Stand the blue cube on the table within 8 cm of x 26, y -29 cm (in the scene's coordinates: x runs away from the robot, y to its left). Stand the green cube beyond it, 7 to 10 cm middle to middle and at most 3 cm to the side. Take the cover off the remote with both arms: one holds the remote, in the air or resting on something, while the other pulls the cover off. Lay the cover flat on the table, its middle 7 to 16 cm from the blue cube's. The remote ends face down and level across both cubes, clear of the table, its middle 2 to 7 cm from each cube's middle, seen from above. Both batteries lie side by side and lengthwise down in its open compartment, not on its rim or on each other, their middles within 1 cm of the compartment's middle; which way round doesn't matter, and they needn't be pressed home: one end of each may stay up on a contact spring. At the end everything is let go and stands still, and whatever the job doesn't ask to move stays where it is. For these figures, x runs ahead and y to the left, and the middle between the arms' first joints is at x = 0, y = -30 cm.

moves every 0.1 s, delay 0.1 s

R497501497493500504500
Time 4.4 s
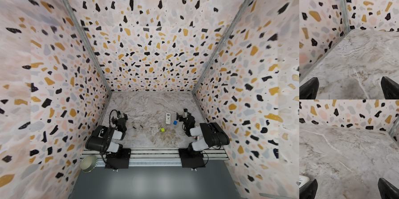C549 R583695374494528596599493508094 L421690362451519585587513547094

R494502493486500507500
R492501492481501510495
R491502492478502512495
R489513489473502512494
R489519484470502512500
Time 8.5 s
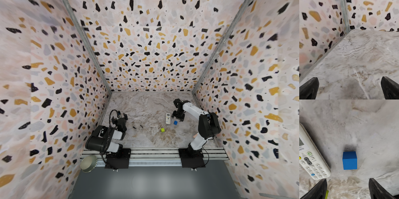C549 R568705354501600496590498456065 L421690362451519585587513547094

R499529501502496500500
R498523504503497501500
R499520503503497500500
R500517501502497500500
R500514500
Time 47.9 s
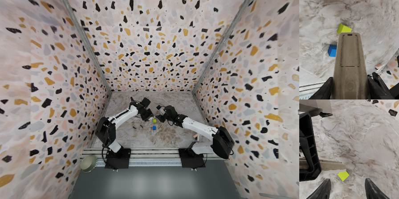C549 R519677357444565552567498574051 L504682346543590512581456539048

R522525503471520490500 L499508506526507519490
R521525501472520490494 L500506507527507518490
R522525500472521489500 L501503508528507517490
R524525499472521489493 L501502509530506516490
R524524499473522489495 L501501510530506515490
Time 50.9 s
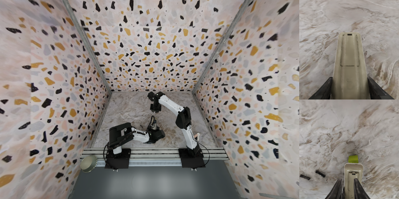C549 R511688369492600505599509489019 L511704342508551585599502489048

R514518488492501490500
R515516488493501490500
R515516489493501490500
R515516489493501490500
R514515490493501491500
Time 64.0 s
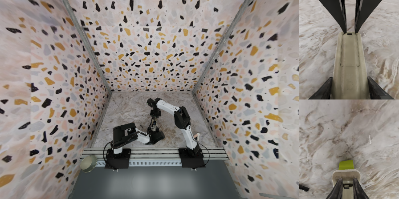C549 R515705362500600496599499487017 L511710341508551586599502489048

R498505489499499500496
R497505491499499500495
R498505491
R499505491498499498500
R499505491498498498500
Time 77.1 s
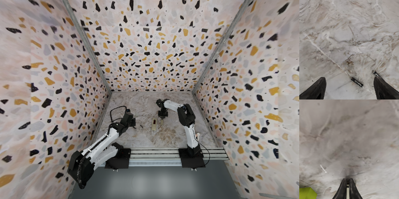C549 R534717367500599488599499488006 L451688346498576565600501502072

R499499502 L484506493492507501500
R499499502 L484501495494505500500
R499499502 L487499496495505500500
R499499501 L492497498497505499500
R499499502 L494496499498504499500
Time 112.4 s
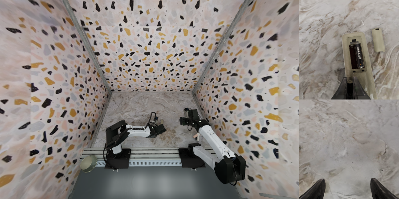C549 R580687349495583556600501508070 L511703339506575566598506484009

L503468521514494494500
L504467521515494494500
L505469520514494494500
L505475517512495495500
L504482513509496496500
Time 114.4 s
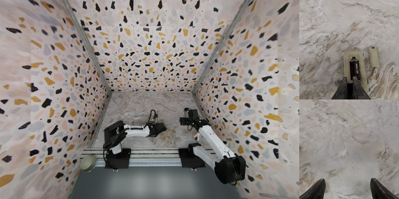C549 R580687349495583556600501508070 L512695344506565575599503489009

L500502499
L502503506500499500500
L503504513
L505506518499498500500
L509508521
L511511520499499500500
L511511517
L511509514500499499500
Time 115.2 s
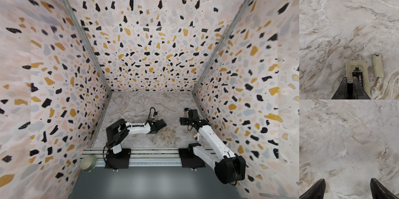C549 R580687349495583556600501508070 L512696352503566575600504493010

L510507509
L509507509
L508508509
L508508511
L509509511500500499500
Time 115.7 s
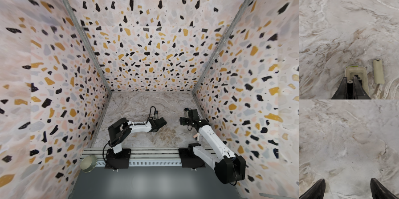C549 R580687349495583556600501508070 L513696355502566575600503494010

L510508510
L509507507
L508507505
L507507503
L507507503
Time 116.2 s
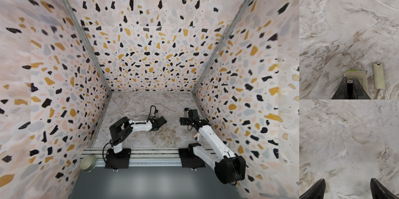C549 R580687349495583556600501508070 L513697357502566575600503494010

L507507503
L507507502
L505506502
L503503501
L502500501
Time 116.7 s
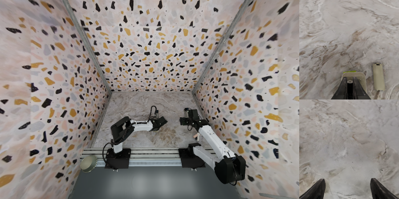C549 R580687349495583556600501508070 L515699357503566575600503494010

hold
hold
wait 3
L500503500
L500505499
L500507499
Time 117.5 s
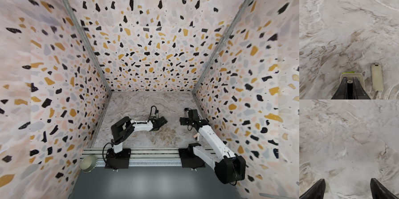C549 R580687349495583556600501508070 L515699358503566575600502494010

L499508499
L499509498
L498511498
L496511497
L495510496
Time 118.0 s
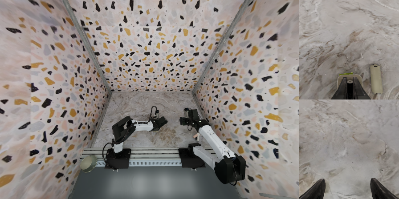C549 R580687349495583556600501508070 L516700358504565576600501494010

L494508496
L494508496
L494508495
L494508495
L494507496
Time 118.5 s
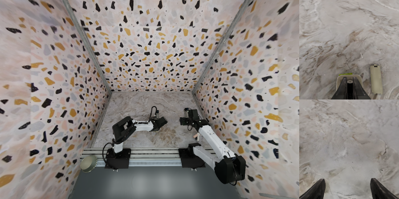C549 R580687349495583556600501508070 L516701358504565576600501494010

L497504497
L499501498
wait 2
L499500498
L499500495
L499500493
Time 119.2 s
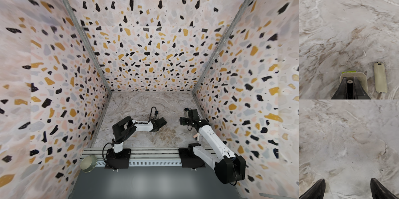C549 R580687349495583556600501508070 L514703357503566575600503494010

L499499492
L499497491
L498496492
L497495492
L497494492
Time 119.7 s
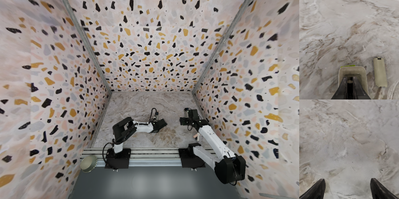C549 R580687349495583556600501508070 L515704354503567575600503493010

L496493493
L496493495
L496493496
L496493496
L496493496
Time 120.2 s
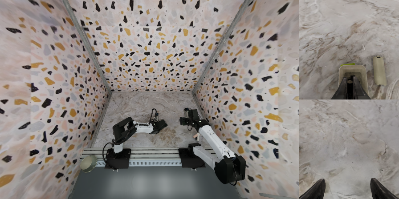C549 R580687349495583556600501508070 L515704353503566575600502494010

L496493497
L497493498
L498494500
L499495501
L500497501
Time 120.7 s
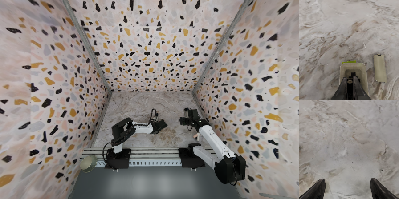C549 R580687349495583556600501508070 L514703352503566575600503494010

L500498501
L500498501
L500498501
L500498501
hold
hold
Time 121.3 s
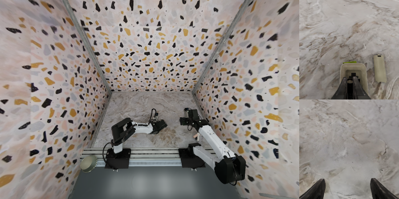C549 R580687349495583556600501508070 L514703353502566575600503494010

hold
hold
L501500500500499500514
L501500500500499500508
hold
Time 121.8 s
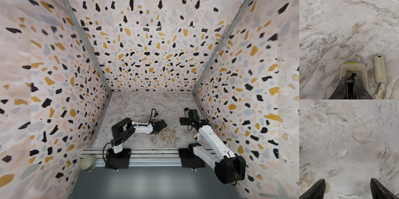C549 R580687349495583556600501508070 L514703352502566575600503495019

hold
L502500501
L502500501
L502500501
L502493501
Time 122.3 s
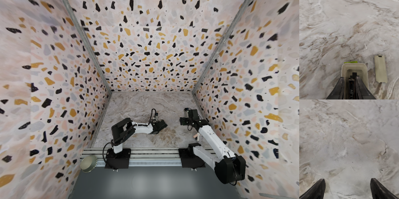C549 R580687349495583556600501508070 L514702352502566575600503495018

L502487501
L501485499495501501500
L500485497490502502500
L499491493483503502495
L499499489476504503495
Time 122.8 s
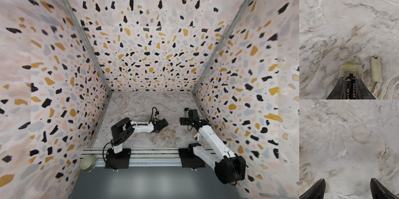C549 R580687349495583556600501508070 L516697353502569573600504494016

L496507486471503504494
L495513483469503505500
L495519480467502505500
L493527478465502506500
L492528477464501506500
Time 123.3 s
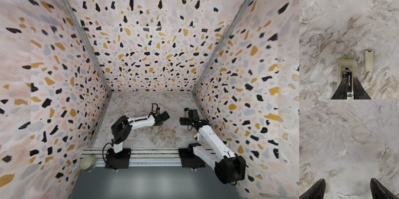C549 R580687349495583556600501508070 L517694352502586551600502492010

L493525476464500504500
L494522475464499503490
L494520474464499502490
L494518477472500502500
L493516479480500502500
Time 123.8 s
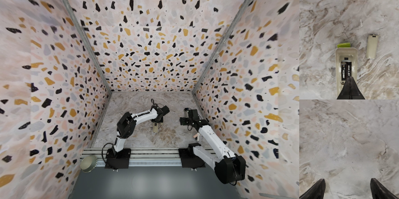C549 R580687349495583556600501508070 L517697349500598520600501495000

L494514481486501502500
L496513486489502502500
L498512489491502502500
L498512491492501501500
L498510493494501501500
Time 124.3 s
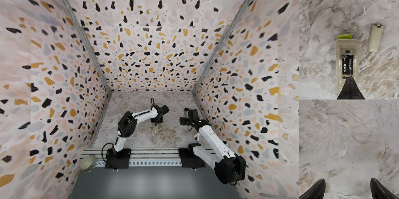C549 R580687349495583556600501508070 L516699346500599512600501494000

L498506496496500501500
L498504498
L498503499
hold
hold
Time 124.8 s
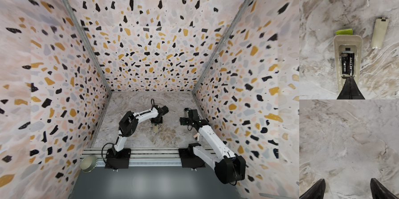C549 R580687349495583556600501508070 L516701344499600508600501494000

hold
L500506502500501500500
L500512504
L500516504
L500519503
L500519501
L501518500
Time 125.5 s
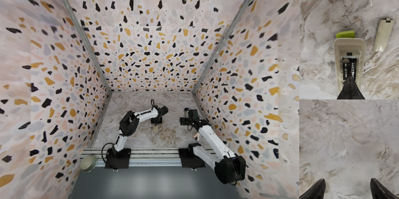C549 R580687349495583556600501508070 L515705345498600507600502494000

L501518500
L501520500
L501518500
L501517500
L501517500
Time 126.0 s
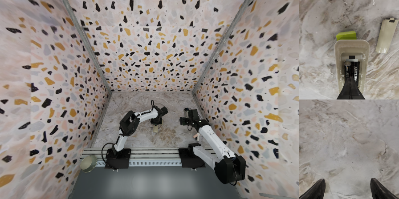C549 R580687349495583556600501508070 L515706345498600508600502493000

L501517500
L501508500
L501499500
L501492502
L501486504
L500489512
L497497517
L496507513
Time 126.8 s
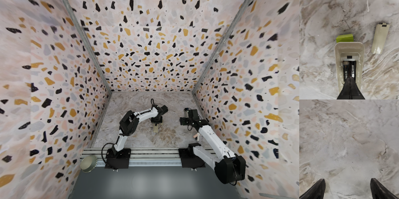C549 R580687349495583556600501508070 L515702348500600509600501494000

L497513507
L501514501
L503514500
L502518499
L502521499
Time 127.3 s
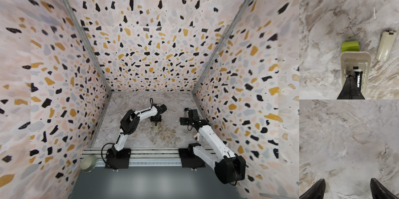C549 R580687349495583556600501508070 L514706350499600508600502494000

L501519498
L501516498
L501516498
L501516498
L501507498
L501499498
L501490497
L502482498
